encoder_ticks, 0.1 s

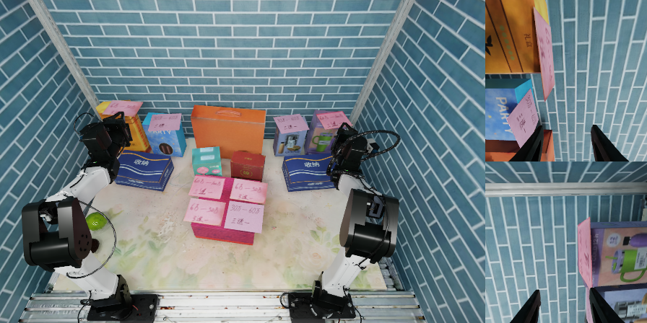R joints -15 102 64 35 -3 91, 529 -441 272, 97 -22 -5, -5 1 -100, 49. L joints 8 97 69 26 6 -89, 538 365 314, 100 4 -5, 5 -1 100, 50. Camera -121 -52 874, 64 -1 -77, -1 -100 1
1878,3205,2775,2448,2016,3081,49,2141,3156,2838,2341,2115,1034,50

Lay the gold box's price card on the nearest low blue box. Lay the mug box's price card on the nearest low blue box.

1878,3205,2775,2448,2016,3081,49,2134,3159,2853,2322,2067,1021,50
